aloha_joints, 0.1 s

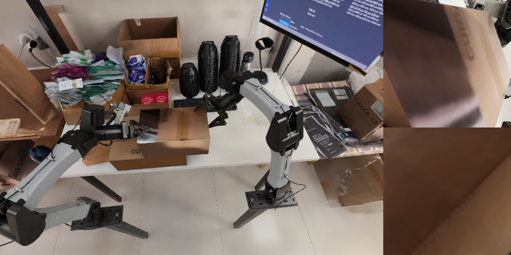R joints 21 111 104 -81 -63 39, 295 -110 252, -29 85 -44, -44 -53 -72, 92. L joints -24 68 57 -27 41 -32, 258 140 258, 27 -85 -46, -38 -53 76, 92. Camera -179 -32 907, 55 -3 -83, -10 -99 -3
[-0.427, 1.193, 1.003, -0.463, 0.719, -0.553, 1.00, 0.358, 1.932, 1.824, -1.415, -1.106, 0.686, 1.00]

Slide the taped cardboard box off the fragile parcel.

[-0.456, 1.210, 1.054, -0.489, 0.805, -0.568, 1.00, 0.369, 1.901, 1.796, -1.413, -1.127, 0.630, 1.00]
